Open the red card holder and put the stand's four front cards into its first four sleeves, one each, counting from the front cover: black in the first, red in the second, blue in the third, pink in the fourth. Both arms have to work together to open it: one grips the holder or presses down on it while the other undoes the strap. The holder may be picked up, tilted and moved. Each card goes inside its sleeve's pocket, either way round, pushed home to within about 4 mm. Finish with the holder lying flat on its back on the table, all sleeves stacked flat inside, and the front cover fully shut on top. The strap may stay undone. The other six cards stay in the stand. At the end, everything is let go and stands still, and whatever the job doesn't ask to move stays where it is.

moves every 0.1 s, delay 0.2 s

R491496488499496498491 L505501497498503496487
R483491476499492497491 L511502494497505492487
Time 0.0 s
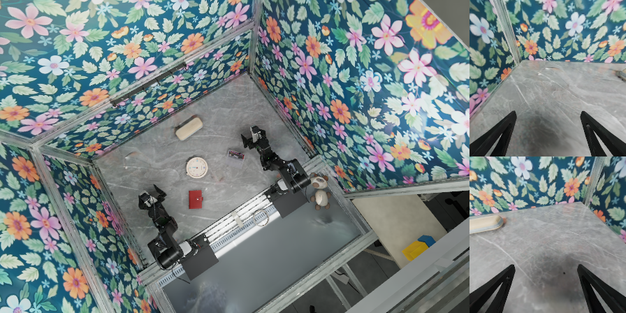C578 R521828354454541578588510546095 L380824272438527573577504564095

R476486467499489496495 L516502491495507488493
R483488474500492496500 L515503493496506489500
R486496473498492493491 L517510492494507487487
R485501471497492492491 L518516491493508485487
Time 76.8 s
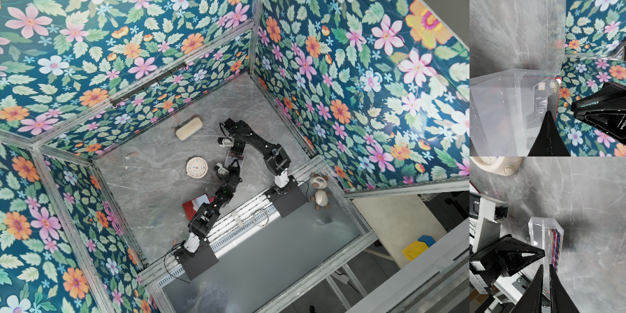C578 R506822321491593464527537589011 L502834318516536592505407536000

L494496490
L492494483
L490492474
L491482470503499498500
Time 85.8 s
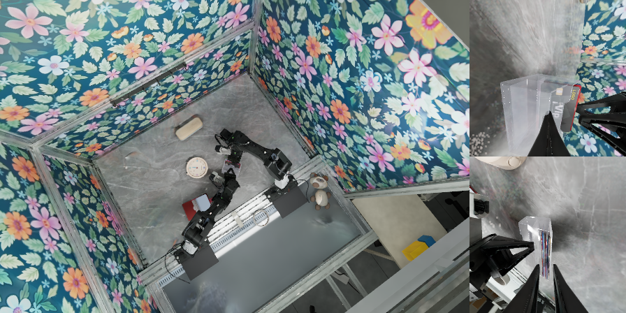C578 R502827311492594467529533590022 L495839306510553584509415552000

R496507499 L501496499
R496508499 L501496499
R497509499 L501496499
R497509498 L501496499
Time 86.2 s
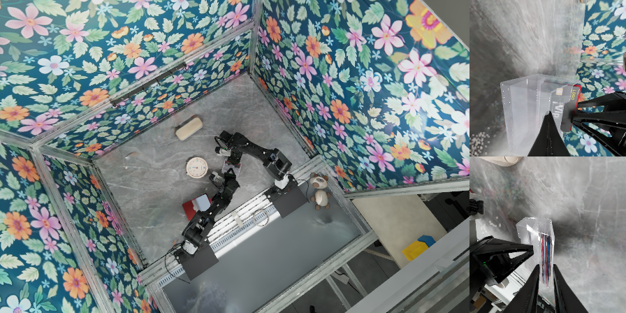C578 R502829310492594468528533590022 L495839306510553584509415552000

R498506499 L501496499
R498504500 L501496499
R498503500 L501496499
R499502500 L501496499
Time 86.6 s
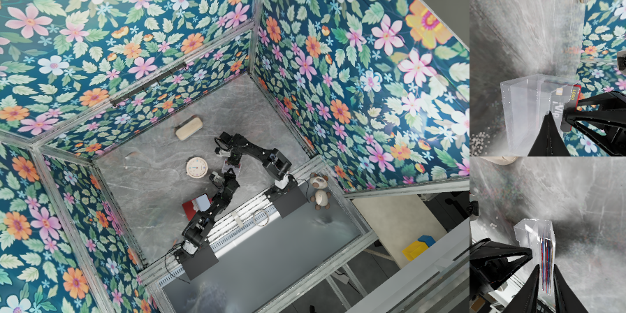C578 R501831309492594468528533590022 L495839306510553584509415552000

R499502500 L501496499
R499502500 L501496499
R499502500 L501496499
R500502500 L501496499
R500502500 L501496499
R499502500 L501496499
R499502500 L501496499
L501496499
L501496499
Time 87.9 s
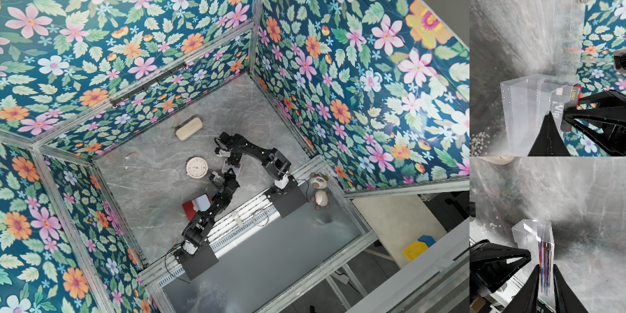C578 R501832309492594468529533590021 L495839306510553584510415552000

R500500502500500500491 L501496499
R500500501500500500492 L501496499
R500500501500500500495 L501496499
R500500501501499500495 L501496499
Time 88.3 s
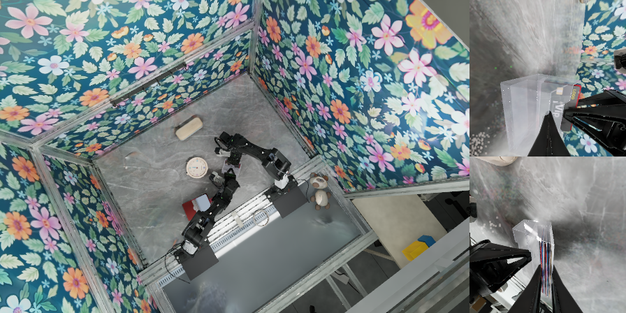C578 R501832309491594467529534590015 L495839306510553584510415552000

R500500501501499500504 L501496499
L501496499
L501496499
L501496499
L501496499
L501496499
L501496499
L501496499
L501496499
L501496499
L501496499
L501496499
L501494499
L501493499
L501492499
L501490499
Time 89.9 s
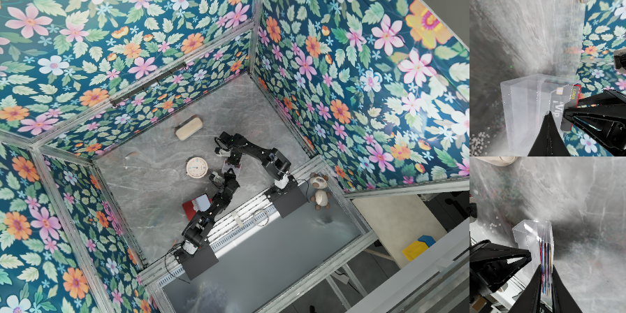C578 R501832309491594467529534590014 L495839306510553584510415552000

L501486499
L501483498
L501479498
L501475499502500498500
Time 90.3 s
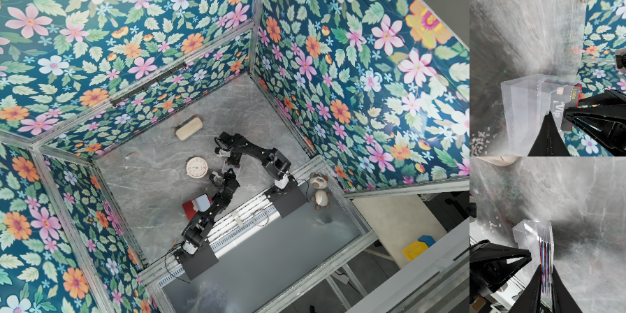C578 R501832309491594467528534590014 L495839305510554583510416553000

R501500502 L501472500503500497500
L502468501504500497500
L503465502505500496500
L505462503506500496500
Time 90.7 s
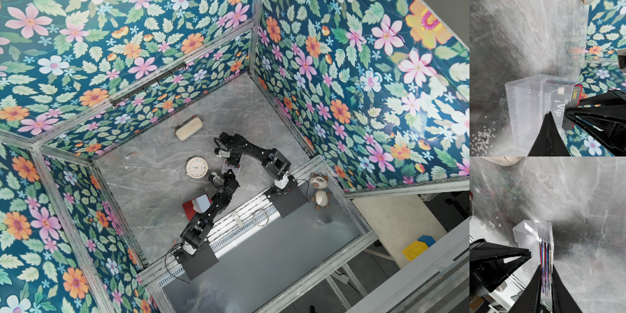C578 R501832309491594467527534590014 L494839304509558581512418556000

L506462505507500495500
L508463507508500494500
L508464508509500494500
L509464508509500493500
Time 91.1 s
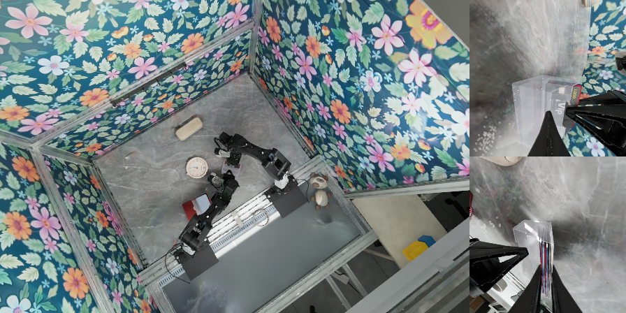C578 R501832309491594467527534590014 L493838303508560580514420559000

L509464508509500493500
L509464508510500493500
L509466509509500493500
L510467510510500493500
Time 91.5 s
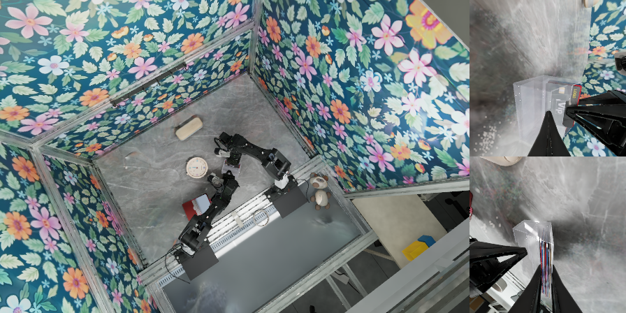C578 R501832309491594467527534590014 L492838302507561579514421560000

L509470511510500493500
L508475511509500494500
R500501498 L507481510507499495500
L506486508506499496500
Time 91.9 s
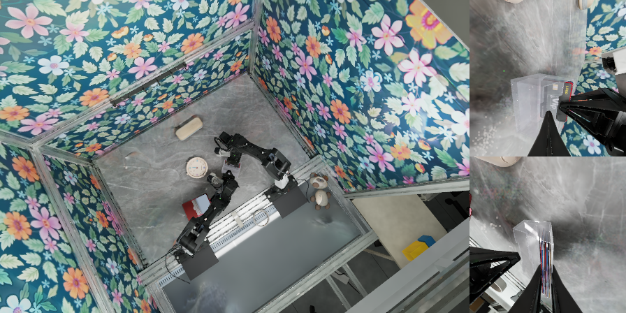C578 R501831310491594468527533590014 L492834302508559580513419558000

L504489507505499497500
L502493504503500498500
L501497502
hold
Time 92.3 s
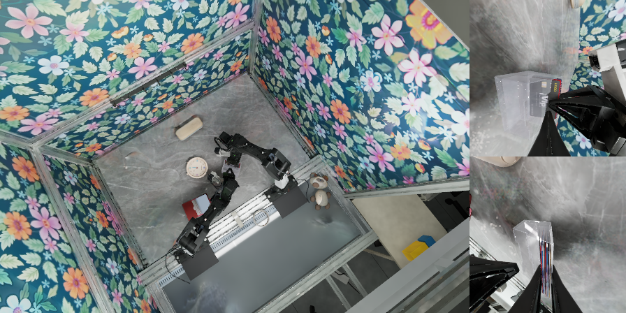C578 R501831310491594468527533590014 L494830304510554583510416554000

hold
hold
hold
hold
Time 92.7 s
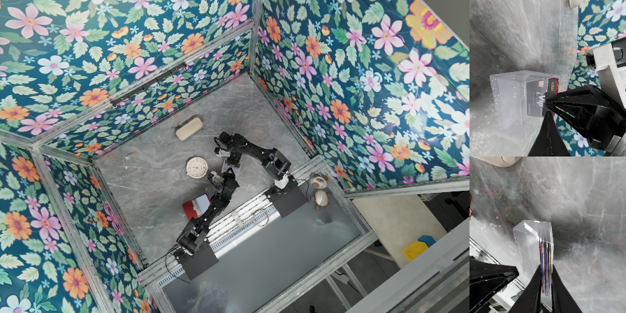C578 R501831310491594468528533590014 L494829305511553584509415553000

R501499500
R502498501
R502497502
R502496502
R505495510
R508495518
R510495524
R509495522
R506495514499497500500
R505495510498497501500
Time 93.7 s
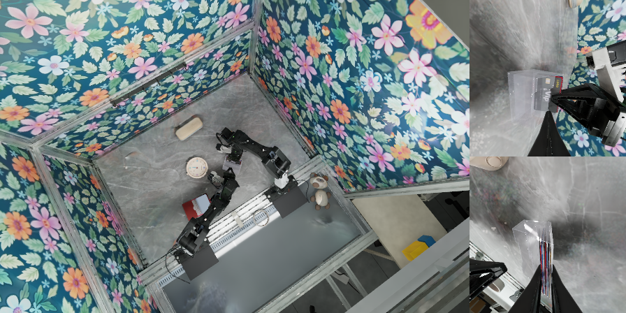C578 R503831315491595469531532590014 L494829305511553584509415553000

R505495508498497501500
R505495508498497501500
R505495508498497501500
R503495505498497501500
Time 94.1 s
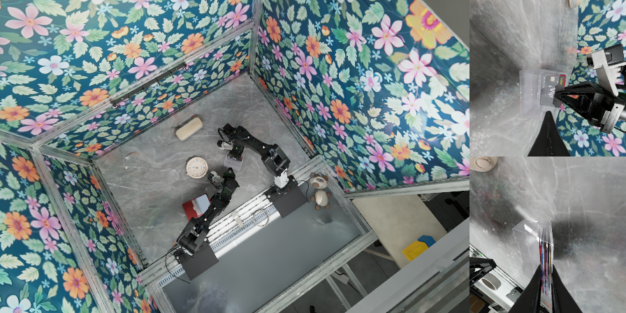C578 R504831320492595469530532590014 L494829305511553584509415553000

R502497503
R502498502
R501500501
R502502502
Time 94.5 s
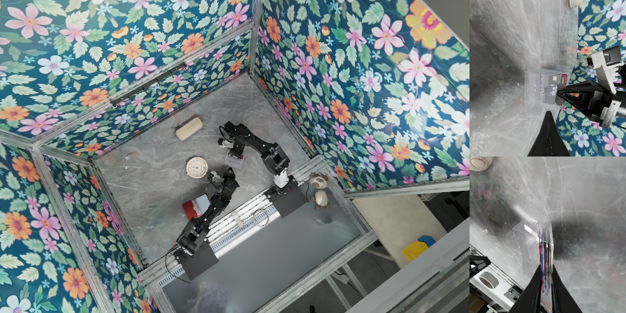C578 R505831322492595469530532590014 L494829305511553584509416553000

R501502501
R501501501
hold
hold
